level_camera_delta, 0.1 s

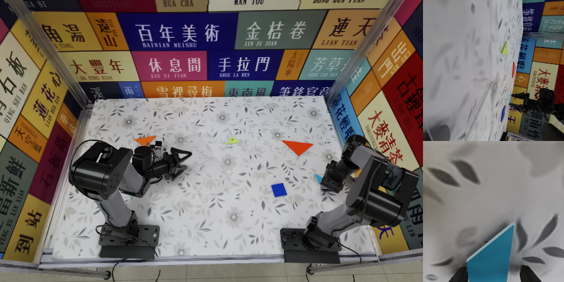R 454 893 337, -1 100 -1, -51 -2 -86, 50. L -91 855 415, 83 33 45, 28 -94 18, 84. Camera 906, 1 86 51, 100 -1 0

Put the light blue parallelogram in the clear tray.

R502503504502501499477 L500501500501500501501
